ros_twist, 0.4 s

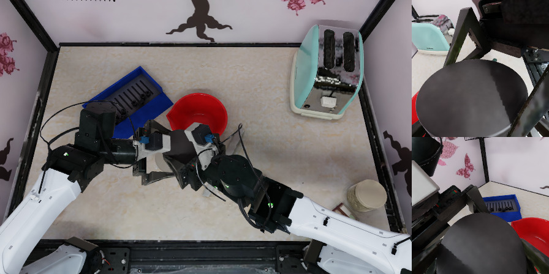R 234 45 268, 62 74 -26, 72 -67 -18, 83. L 233 68 233, 10 -91 -41, -99 -5 -12, 93. Camera -1 -4 875, 40 -1 -92, -1 -100 0

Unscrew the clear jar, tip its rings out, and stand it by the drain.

right_twist: {linear: {x: 0.001, y: 0.000, z: 0.000}, angular: {x: 0.00, y: 0.00, z: 0.00}}
right_gripper: {position: 0.042}
left_twist: {linear: {x: -0.001, y: 0.000, z: 0.000}, angular: {x: 0.00, y: -0.01, z: 0.00}}
left_gripper: {position: 0.093}
